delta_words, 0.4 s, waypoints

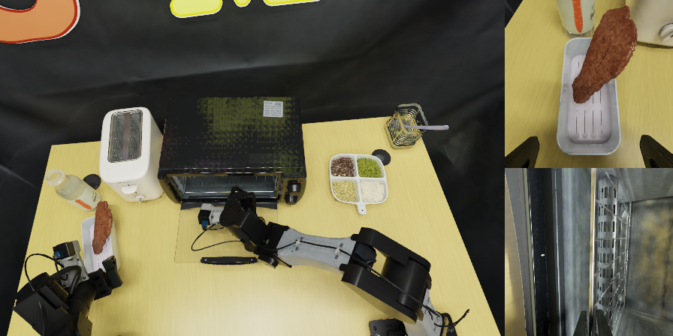R -58 770 304, -30 45 84, -2 -89 46, 9. L -395 749 101, -23 71 67, 94 -1 33, 92. Camera 835, -1 90 44, 100 1 0

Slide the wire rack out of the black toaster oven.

R right 8 down 9 near 43 cw 1 close 9 L right 0 tipaway 0
